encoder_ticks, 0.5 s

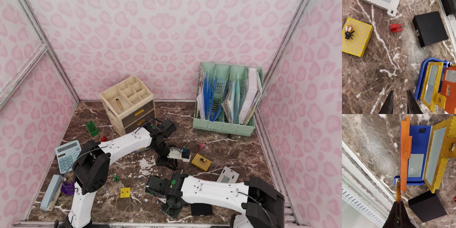R joints 71 88 58 -58 0 13, 90 -57 85, 1 3 -100, 84 -54 -1, 5. L joints -43 121 97 -58 32 59, 255 -59 100, -28 -47 -84, -95 28 16, 20. Camera -103 -57 912, 63 2 -77, 1 -100 -1
2853,3052,2712,1384,2050,2191,5,1561,3423,3150,1390,2416,2714,20

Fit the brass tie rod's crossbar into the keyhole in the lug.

2855,3066,2697,1400,2055,2193,0,1561,3423,3150,1390,2416,2714,21
